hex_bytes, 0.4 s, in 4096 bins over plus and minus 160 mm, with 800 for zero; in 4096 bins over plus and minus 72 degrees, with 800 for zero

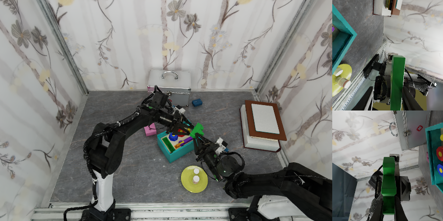R 130 672 399, -44 -8 89, -32 94 -8, 17. L 101 679 440, 91 30 -27, 34 -93 11, 42. Camera 881, 0 78 63, 100 0 0

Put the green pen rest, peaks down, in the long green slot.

800800800802805800FFF7FF7F972E8047F97E6915
